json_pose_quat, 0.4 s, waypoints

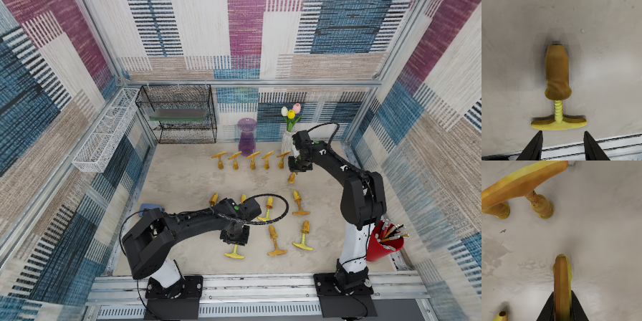R 458 -197 113, 36 3 -93, 1 -100 -3, 12. L 144 80 66, -3 -4 -100, -20 -98 5, 37. Camera -113 60 883, 63 0 -78, -1 -100 -1
{"right": {"position": [0.458, -0.197, 0.113], "rotation": [0.014, -0.983, -0.003, -0.183], "gripper": 0.012}, "left": {"position": [0.144, 0.080, 0.066], "rotation": [0.023, 0.994, -0.102, -0.015], "gripper": 0.037}}

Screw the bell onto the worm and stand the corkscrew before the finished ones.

{"right": {"position": [0.449, -0.207, 0.093], "rotation": [-0.003, -0.989, -0.001, -0.149], "gripper": 0.000}, "left": {"position": [0.145, 0.088, 0.069], "rotation": [-0.008, 0.997, -0.079, -0.007], "gripper": 0.036}}
